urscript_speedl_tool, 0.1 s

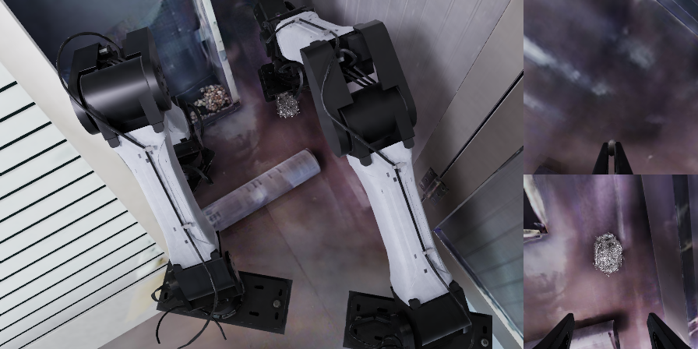R -24 782 495, -4 98 19, 97 -1 23, 69. L -246 871 342, -17 98 9, 46 0 89, 7. Camera 912, -10 93 37, 99 11 0

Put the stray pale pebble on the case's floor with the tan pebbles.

speedl(in_tool([0.000, 0.000, 0.000, 0.00, 0.00, 0.00]), a=5) # right
rq_move(67) # right
speedl(in_tool([0.024, 0.008, 0.003, 0.00, 0.11, -0.08]), a=5) # left
rq_move(250) # left
